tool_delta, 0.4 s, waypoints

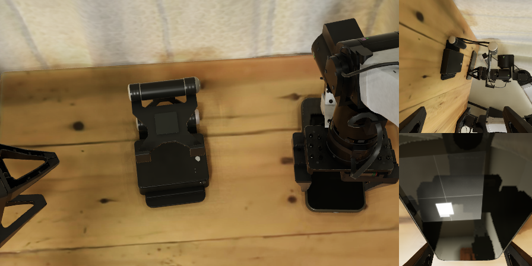R 183 793 260, 0 98 -21, 100 0 -1, 81. L -184 683 224, 79 41 45, 34 -91 23, 93. Camera 807, 0 92 39, 100 0 0

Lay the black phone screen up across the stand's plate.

R476502498499498501459 L500500500500500500501
